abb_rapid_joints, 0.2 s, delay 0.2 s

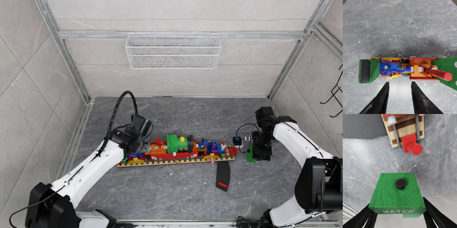R joints 0 91 68 -59 7 -80, 306 -327 118, 12 -12 -99, 97 -19 14, 76. L joints -28 77 61 -47 -14 -30, 305 191 174, 50 0 -86, 8 -100 5, 41. Camera -120 65 888, 64 -1 -77, 0 -100 1
T_ROB_R: MoveAbsJ [0.0,91.5,67.6,-59.3,7.1,-79.7], vmax, fine, tool0;
T_ROB_R: g_MoveTo 75.9;
T_ROB_L: MoveAbsJ [-27.7,76.5,61.0,-47.4,-14.3,-29.9], vmax, fine, tool0;
T_ROB_L: g_MoveTo 41.4;

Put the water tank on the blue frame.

T_ROB_R: MoveAbsJ [1.0,79.8,61.7,-51.3,-4.2,-63.6], vmax, fine, tool0;
T_ROB_R: g_MoveTo 65.7;
T_ROB_L: g_MoveTo 42.1;
